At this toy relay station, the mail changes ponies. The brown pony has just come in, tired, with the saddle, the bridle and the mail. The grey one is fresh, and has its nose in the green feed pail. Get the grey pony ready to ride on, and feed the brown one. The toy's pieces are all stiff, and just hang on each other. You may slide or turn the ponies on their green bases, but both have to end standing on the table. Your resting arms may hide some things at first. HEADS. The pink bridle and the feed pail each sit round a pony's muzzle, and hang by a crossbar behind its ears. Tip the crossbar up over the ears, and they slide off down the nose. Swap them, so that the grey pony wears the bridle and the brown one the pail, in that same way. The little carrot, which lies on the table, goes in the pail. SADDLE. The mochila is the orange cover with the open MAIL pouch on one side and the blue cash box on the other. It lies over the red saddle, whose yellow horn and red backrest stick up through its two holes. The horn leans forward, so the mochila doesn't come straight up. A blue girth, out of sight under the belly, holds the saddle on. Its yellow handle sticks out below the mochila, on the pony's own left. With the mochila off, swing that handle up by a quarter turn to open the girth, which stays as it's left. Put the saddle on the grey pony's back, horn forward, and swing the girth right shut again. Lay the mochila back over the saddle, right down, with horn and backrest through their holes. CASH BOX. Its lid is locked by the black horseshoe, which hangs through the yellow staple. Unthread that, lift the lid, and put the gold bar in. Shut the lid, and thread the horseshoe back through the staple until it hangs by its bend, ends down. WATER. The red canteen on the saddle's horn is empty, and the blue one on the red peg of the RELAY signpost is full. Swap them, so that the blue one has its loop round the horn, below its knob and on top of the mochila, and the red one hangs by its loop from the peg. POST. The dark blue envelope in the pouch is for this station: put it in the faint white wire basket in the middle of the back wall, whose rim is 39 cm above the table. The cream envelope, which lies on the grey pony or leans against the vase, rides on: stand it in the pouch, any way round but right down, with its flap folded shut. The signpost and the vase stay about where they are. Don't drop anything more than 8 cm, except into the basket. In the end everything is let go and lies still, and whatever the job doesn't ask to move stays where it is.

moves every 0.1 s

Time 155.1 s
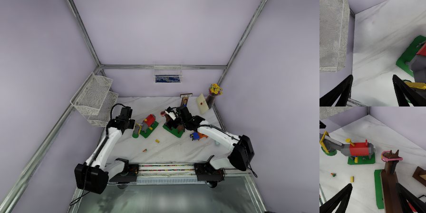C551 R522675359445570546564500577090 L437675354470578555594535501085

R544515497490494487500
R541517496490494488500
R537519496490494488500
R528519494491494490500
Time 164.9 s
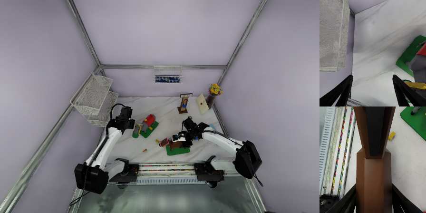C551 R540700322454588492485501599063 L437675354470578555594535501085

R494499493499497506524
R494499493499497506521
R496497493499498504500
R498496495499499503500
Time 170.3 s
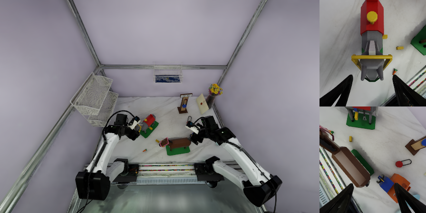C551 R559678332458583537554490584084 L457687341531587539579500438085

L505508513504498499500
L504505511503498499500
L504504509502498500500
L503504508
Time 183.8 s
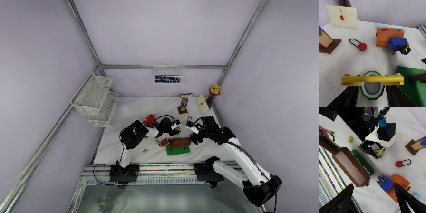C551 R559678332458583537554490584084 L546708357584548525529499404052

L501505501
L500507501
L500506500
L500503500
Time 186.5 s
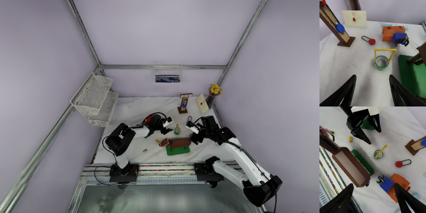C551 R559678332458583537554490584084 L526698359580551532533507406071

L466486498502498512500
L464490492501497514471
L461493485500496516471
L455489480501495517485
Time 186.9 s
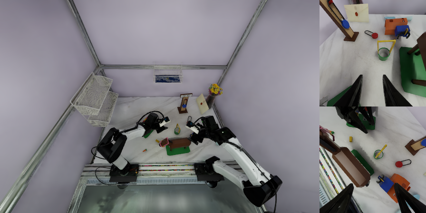C551 R559678332458583537554490584084 L516694357572559536534514407043

L462490485501496513500
L463494480499496514500
L463499474497496516500
L458496467497496517500
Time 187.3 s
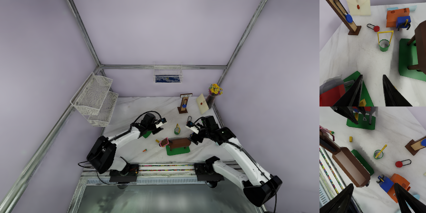C551 R559678332458583537554490584084 L507690353563567539536520409043

L457493463497496517500
L456496461496495517500
L457502459494495517500
L466507468494496514500
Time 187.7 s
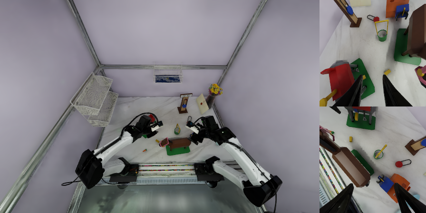C551 R559678332458583537554490584084 L496685344553574542536525410043

L466510467492496513500
L466512465491495513500
L462511458490495514500
L470508467493496511500
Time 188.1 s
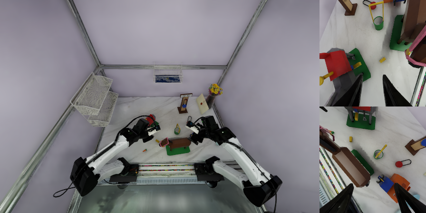C551 R559678332458583537554490584084 L489686335544581539535524410043

L469513467491494510500
L467519465488493511500
L463523460486493511500
L471516469489494509500
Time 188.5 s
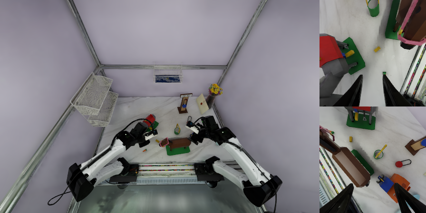C551 R559678332458583537554490584084 L481690326536587534536520409043

L472521471488494508500
L473528471486493507500
L472533469484492507500
L476525475487493505500
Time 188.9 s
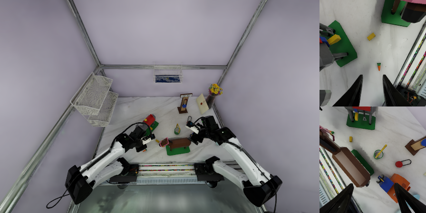C551 R559678332458583537554490584084 L475699320528593525538513408043

L484521482489494503500
L490520487491496502500
L493521488492497501500
L495519492493497500500
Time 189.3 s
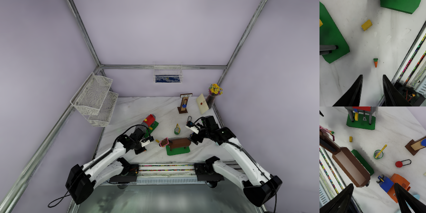C551 R559678332458583537554490584084 L472705316523596518540507409043

L497515495495497499500
L498511496496497499500
L499509496497498499500
L499509496497498499500
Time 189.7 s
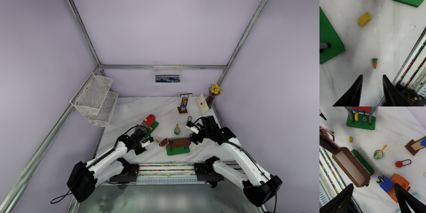C551 R559678332458583537554490584084 L471709316522596515541505409043

L498509495496498499500
L498509495496498499500
L498506495497498499500
L498503495498498499500
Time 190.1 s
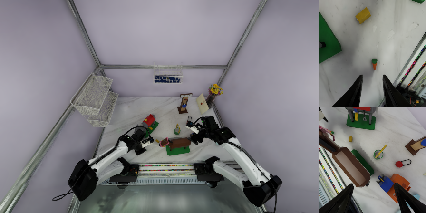C551 R559678332458583537554490584084 L471712316522597514541503409043

L498501496
L498501496
L498501495
L498501495497498499500
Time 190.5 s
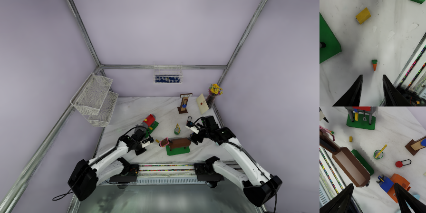C551 R559678332458583537554490584084 L471712316523596514541503409043

L498500495
L498500496
L498500496
L498500497
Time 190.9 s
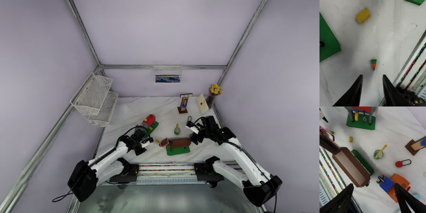C551 R559678332458583537554490584084 L471712315524596513543502410043

L498501497
L499501498
hold
hold
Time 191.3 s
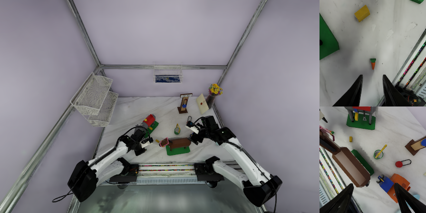C551 R559678332458583537554490584084 L471712315523597512543501410043

hold
L501503501
L503505501
L504507502501500500500
L506508504
L507508505503499499500
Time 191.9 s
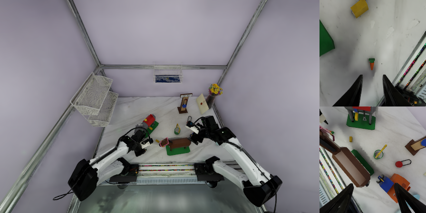C551 R559678332458583537554490584084 L471714313522597510544499410043

L507506506503499499500
L507505508504499499500
L506506509504499500500
L506507508504500500500
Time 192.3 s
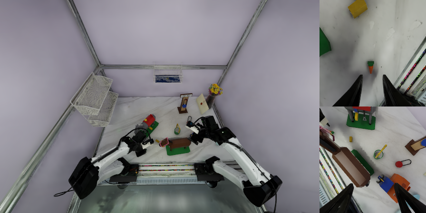C551 R559678332458583537554490584084 L472716313523597510545499410043

L505508508503500500500
L505508509503500500500
L506507509504500500500
L506507509504500500500
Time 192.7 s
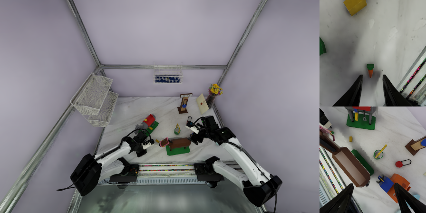C551 R559678332458583537554490584084 L472719314522597510545499411043

L505507508504500499500
L505508509504500500500
L504508508504500500500
L504505509504500499500
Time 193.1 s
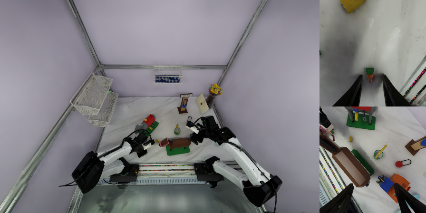C551 R559678332458583537554490584084 L473722314522597510545499411043

L503502508504500499500
L503500508503500499500
L503499507503500499500
L503500506
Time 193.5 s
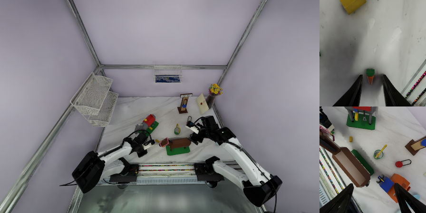C551 R559678332458583537554490584084 L473722314523597511545499411043

L503499506
L502500505
L501500504
L500500503
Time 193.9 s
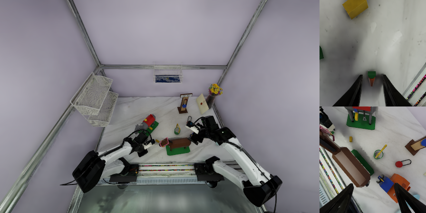C551 R559678332458583537554490584084 L474722315524596512545500411043

hold
hold
L500500500500501501460
L500500500500501501460
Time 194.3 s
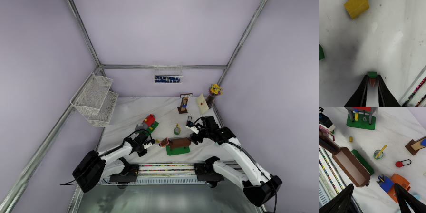C551 R559678332458583537554490584084 L474722316524596513545501411016

L500500500500501500479
L500499500500500500491
L500499500500501500491
L500499500500501500491
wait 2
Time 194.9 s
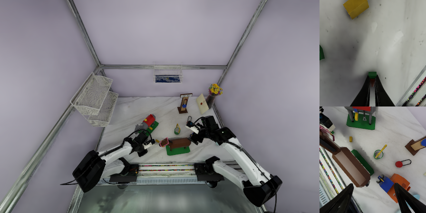C551 R559678332458583537554490584084 L474722316523596513544501410010

hold
hold
L501489502501500499491
L501479504502499498491
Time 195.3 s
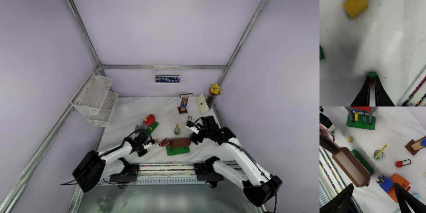C551 R559678332458583537554490584084 L474721316523596513544501410010

L501473504
L501473502
L502476501499500498491
L504476502498499498491
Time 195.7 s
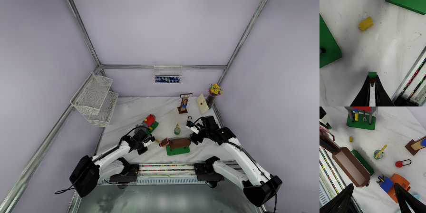C551 R559678332458583537554490584084 L475713318526595516545503411010

L513476511501498493491
L523476519503498488491
L527480523504498486491
L532481529506498484491
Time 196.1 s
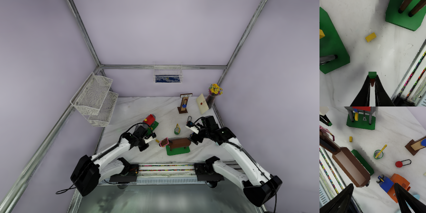C551 R559678332458583537554490584084 L480707323532593519546502411010

L537480534508499481491
L540478537509499479491
L542478540510500478491
L544478541511500478491
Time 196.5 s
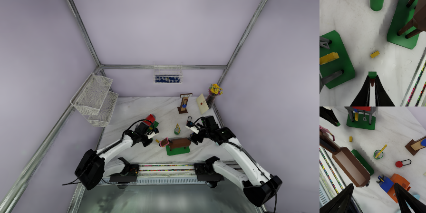C551 R559678332458583537554490584084 L488705332545586524546501411010

L545479541512501478491
L547480539512503477491
L550481538513504476491
L550481535513505477491
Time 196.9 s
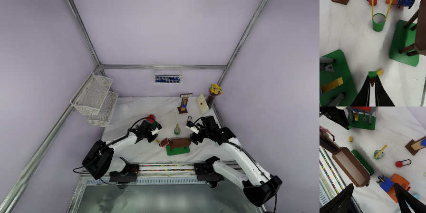C551 R559678332458583537554490584084 L499705342558577529544500410011

L552481533513506476491
L555481530513507475491
L553480526513507476491
L555478521513508475491
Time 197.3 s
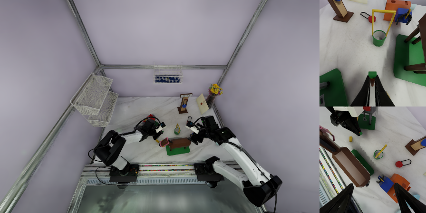C551 R559678332458583537554490584084 L511707349570565530540500408011

L555475518513508475491
L554474516512507475491
L540475511509505480491
L534477508508504482491
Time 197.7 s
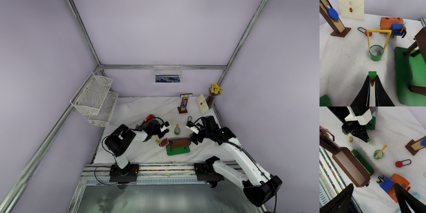C551 R559678332458583537554490584084 L523707353580551530535501406011

L530480506507503485491
L530485504505503486491
L526489502504503488491
L522488503503503489491
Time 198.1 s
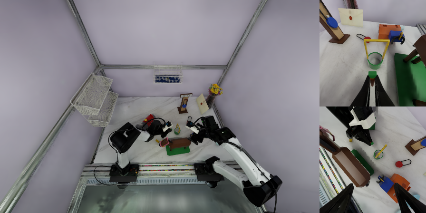C551 R559678332458583537554490584084 L529707354584544530533501406011

L520487503503502490491
L519487502503502490491
L519489500503503491491
L518491499503503492491
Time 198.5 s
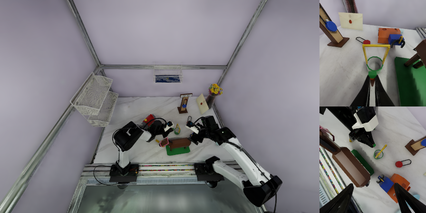C551 R559678332458583537554490584084 L532707354586540530533501405011

L516490500502502492491
L513489499502502493491
L510489499502502493491
L508489499502502494491
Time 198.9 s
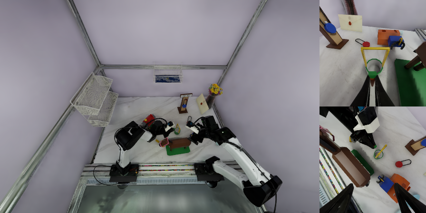C551 R559678332458583537554490584084 L534707355587538530532501405011

L508491499501502495491
L507491498501502495491
L507493498501501496491
L505495498501501497491
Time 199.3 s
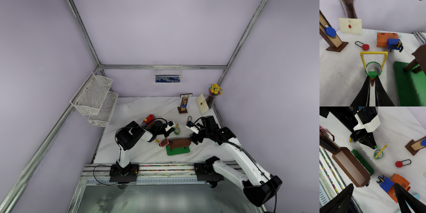C551 R559678332458583537554490584084 L536705354589535529531501405011

L502497499
hold
hold
hold
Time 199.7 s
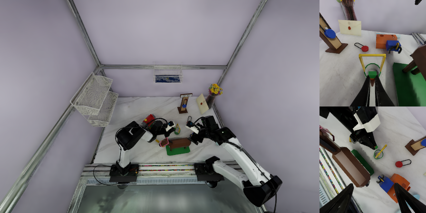C551 R559678332458583537554490584084 L536704354590533529531501405011

L499502501
hold
L502504502500500502491
L505507503500499503491
L508509504500500503491
L508511503499499504491
L508513503499499504491
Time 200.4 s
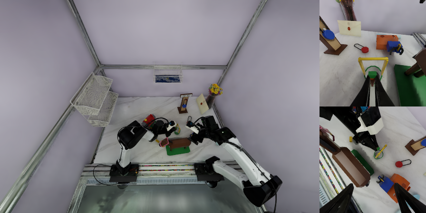C551 R559678332458583537554490584084 L539705355590533529530501405011

L508512503499499505491
L508513503499499504491
L507513503500499503491
L503512502500499503491
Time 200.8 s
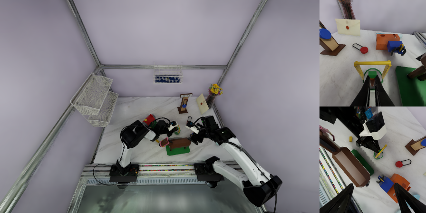C551 R559678332458583537554490584084 L542707356589535528530501405011

L502511502
L503508503
L504507503
L503505502
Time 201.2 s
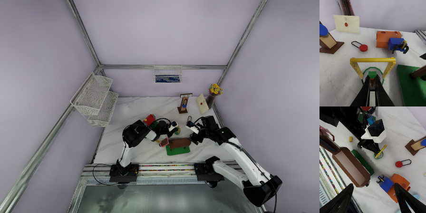C551 R559678332458583537554490584084 L542710356589536528530500405011

L502502500501500501491
L502500501
L502499501
hold
